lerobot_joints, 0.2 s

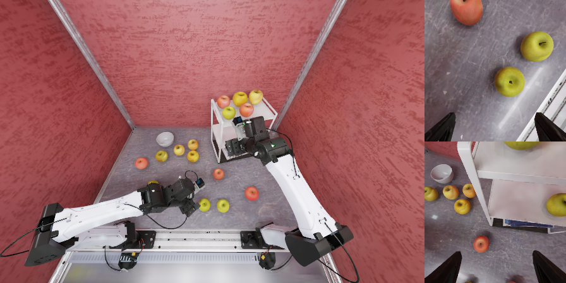R joints 20 79 92 -58 -2 -1, 341 -172 315, 65 27 -71, 38 -93 0, 86. L joints -65 74 55 -41 -5 -9, 152 24 133, 30 -40 -87, -80 -59 0, 88. Camera -52 -62 799, 64 -1 -77, 0 -100 1
{"right_j1.pos": 20.2, "right_j2.pos": 79.4, "right_j3.pos": 92.3, "right_j4.pos": -58.2, "right_j5.pos": -2.1, "right_j6.pos": -1.3, "right_grip.pos": 94, "left_j1.pos": -64.6, "left_j2.pos": 74.4, "left_j3.pos": 55.1, "left_j4.pos": -41.0, "left_j5.pos": -5.5, "left_j6.pos": -9.4, "left_grip.pos": 96}

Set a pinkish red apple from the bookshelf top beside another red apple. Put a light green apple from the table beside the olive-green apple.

{"right_j1.pos": 15.4, "right_j2.pos": 84.5, "right_j3.pos": 101.2, "right_j4.pos": -61.0, "right_j5.pos": -4.7, "right_j6.pos": -4.1, "right_grip.pos": 93, "left_j1.pos": -67.2, "left_j2.pos": 80.1, "left_j3.pos": 58.1, "left_j4.pos": -38.7, "left_j5.pos": -4.2, "left_j6.pos": -6.8, "left_grip.pos": 98}
